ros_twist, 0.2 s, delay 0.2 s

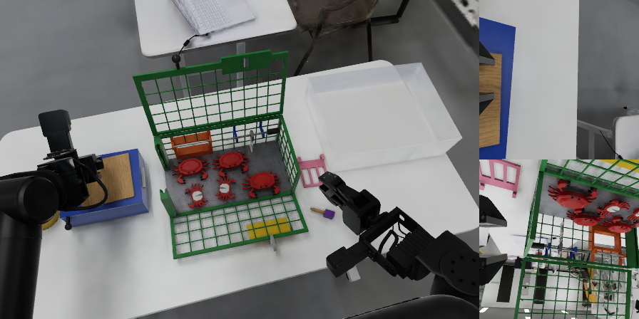R 417 -202 149, 90 33 -29, 25 15 96, 29. L 611 312 121, 61 4 -79, 3 -100 -3, 30. Camera 153 62 863, 46 -11 -88, -24 -97 0

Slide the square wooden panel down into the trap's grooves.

right_twist: {linear: {x: 0.000, y: 0.000, z: 0.000}, angular: {x: 0.00, y: 0.00, z: 0.00}}
right_gripper: {position: 0.029}
left_twist: {linear: {x: 0.002, y: -0.005, z: 0.002}, angular: {x: -0.02, y: 0.02, z: -0.02}}
left_gripper: {position: 0.030}
